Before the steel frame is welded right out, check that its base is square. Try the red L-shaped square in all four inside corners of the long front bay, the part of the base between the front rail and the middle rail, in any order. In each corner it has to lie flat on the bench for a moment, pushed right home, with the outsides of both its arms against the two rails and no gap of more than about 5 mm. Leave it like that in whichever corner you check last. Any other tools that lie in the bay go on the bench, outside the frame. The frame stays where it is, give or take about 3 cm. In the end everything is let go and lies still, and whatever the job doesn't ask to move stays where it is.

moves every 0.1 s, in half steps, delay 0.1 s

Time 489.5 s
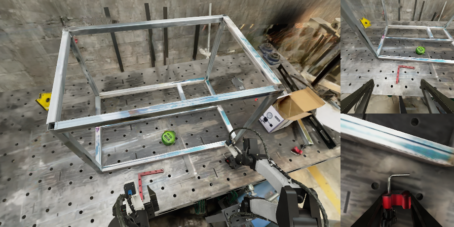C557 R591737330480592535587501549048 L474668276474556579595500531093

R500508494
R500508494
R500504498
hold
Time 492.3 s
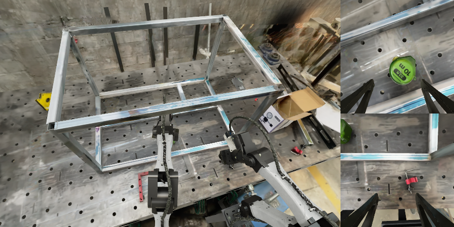C557 R577707325489592538597502523073 L501720360504590543599501489093

R505494503 L511508499492506498500
R501498502 L508506492494506499500
R502498500 L508504494494504499500
R500500500 L508502494496504499500
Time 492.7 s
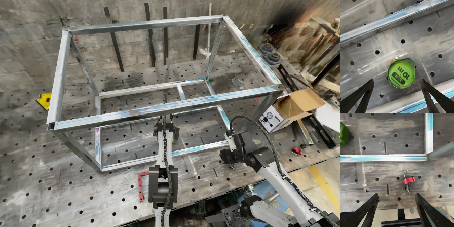C557 R578706325491591540598500522073 L502721361504591540599501488093

L507502496
L507502498
L506500500
hold
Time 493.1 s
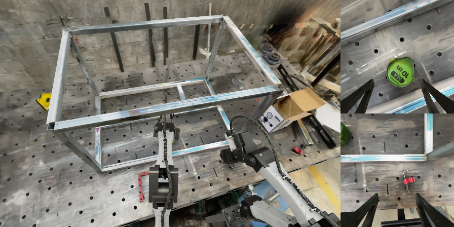C557 R578706325491591540598500521073 L503721360505592539599500486093

hold
hold
hold
hold
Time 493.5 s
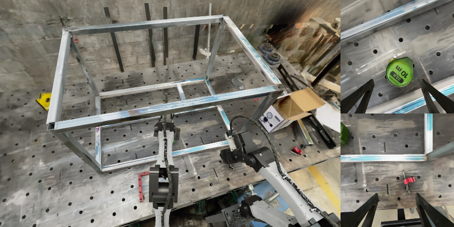C557 R578706325491591540598500521073 L503721360506592539599500486093

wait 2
L503512503500498500500
L507522506500494500500
L509534506500492500500
L508540508500490500500
L503546505502490500500
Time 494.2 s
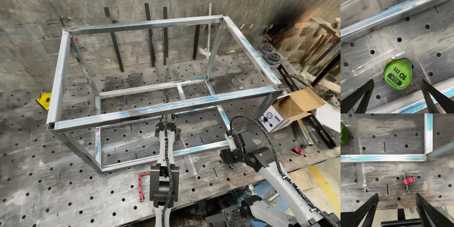C557 R578706325491591540598500521073 L505724361506592538599499486093

L498552501501490502500
L496548501501490502500
L493540504501492502500
L492532506503494503500
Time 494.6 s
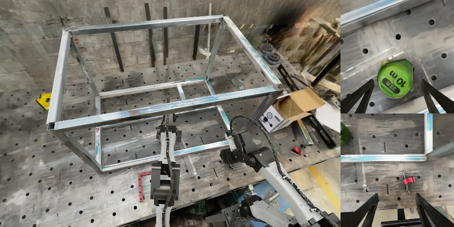C557 R578706325491591540598500521073 L506730361506592537599498488093

L491530504503494503500
L492530500501494502500
L492530500501494502500
L492530498500494502500
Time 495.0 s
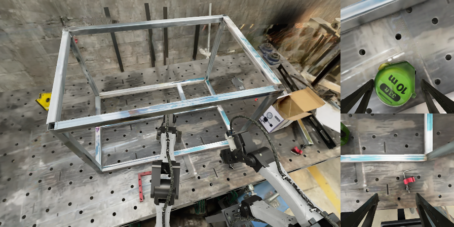C557 R578706325491591540598500521073 L506733362506592539599498488093

L490528498500494502500
L490522498500494502500
L491518496500494502500
L491514496500494502500
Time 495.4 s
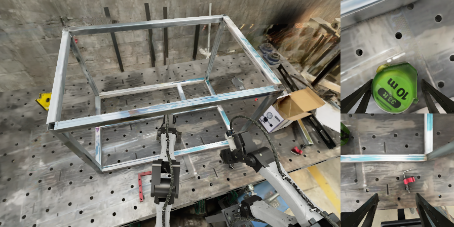C557 R578706325491591540598500521073 L506735362506592539599498488093

L491512496500494502500
L491512496500494502500
L491512496500494502500
L491510496
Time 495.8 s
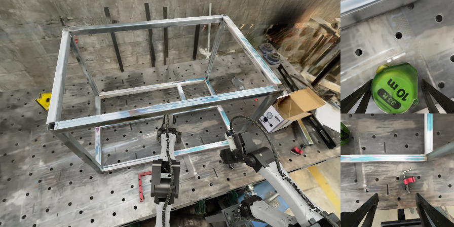C557 R578706325491591540598500522073 L506736362506592539599498489093

L494506499
L496502501
hold
hold
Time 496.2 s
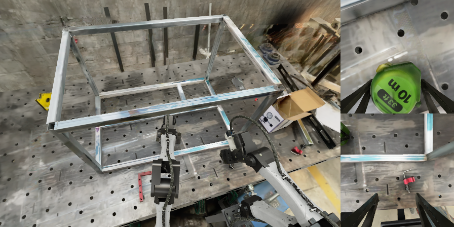C557 R578706325491591540598500522073 L506737361505592539600499490093

hold
hold
L500500498500500500494
L500500498500500500494
L500500498500500500489
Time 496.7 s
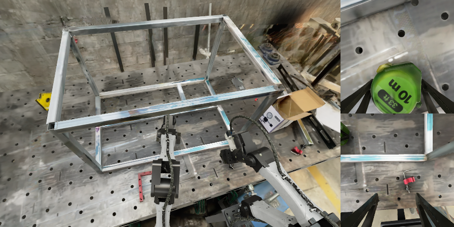C557 R578706325491591540598500522073 L506737361504592539600499491090

L500496500500500500489
L500496502500500500489
L502496500500500500489
L504496501500502500489
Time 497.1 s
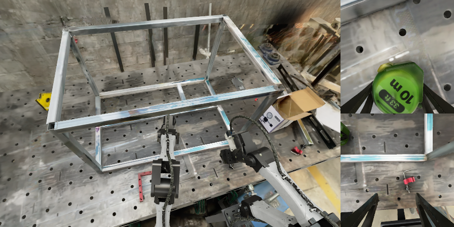C557 R578706325491591540598500522073 L505737361503592538600500491078

L502496500500502500494
L501496502500500500494
L501474502500500500494
L501450502500500500504
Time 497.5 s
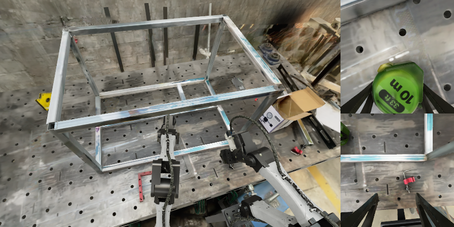C557 R578706325491591540598500522073 L505737361503592538600500491078

L501414502
L501380511
L511368499511500499500
L519366480511500499500
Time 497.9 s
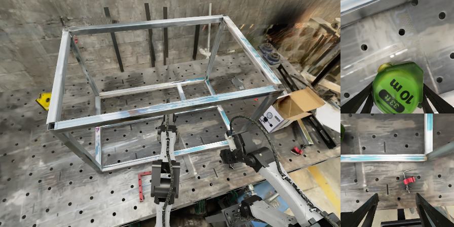C557 R578706325491591540598500522073 L505731360503594534600500491078

L544396433509500498500
L564414401511502499500
L578442379513500499500
L579460384515498500500
